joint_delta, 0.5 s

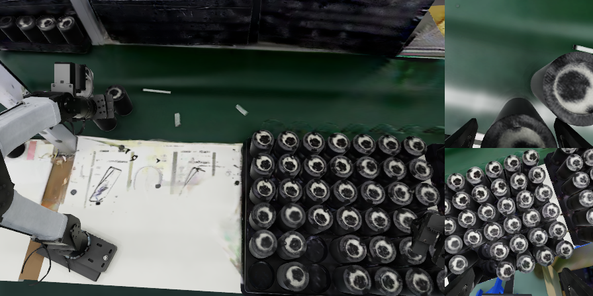R joints -13 75 97 -83 -6 -12, 272 -371 306, 49 0 -87, 1 -100 0, 95. L joints 19 93 54 -22 -5 -9, 356 469 65, 44 25 -86, 49 -87 0, 84. Camera 70 -52 801, 38 16 -91, 38 -92 0

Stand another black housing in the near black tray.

L500494486497503494436
